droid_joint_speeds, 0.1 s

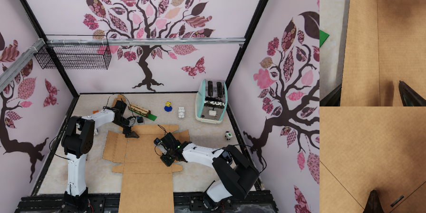R joints 42 85 38 -19 -4 -7, 224 -99 18, 26 30 -92, 75 -67 0, 0. L joints -17 125 87 -39 38 69, 396 67 28, 0 -64 -77, -100 1 -1, 81. Camera -143 -54 879, 65 -2 -76, -3 -100 0

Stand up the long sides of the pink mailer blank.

[0.01, 0.01, 0.01, 0.00, 0.00, 0.01, 1.00, -0.02, -0.10, -0.10, 0.00, 0.00, -0.02, 0.14]
